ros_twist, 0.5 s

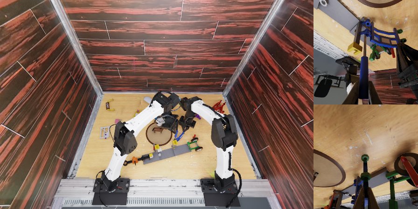R 315 -138 91, -24 11 -96, -47 -88 1, 7. L 252 -57 201, -28 -42 -87, 87 -50 -4, 13. Camera -114 51 911, 62 0 -78, 0 -100 0

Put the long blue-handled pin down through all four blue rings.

right_twist: {linear: {x: 0.001, y: 0.001, z: 0.001}, angular: {x: 0.00, y: -0.01, z: 0.01}}
right_gripper: {position: 0.000}
left_twist: {linear: {x: 0.001, y: 0.000, z: -0.005}, angular: {x: 0.01, y: 0.00, z: 0.00}}
left_gripper: {position: 0.000}
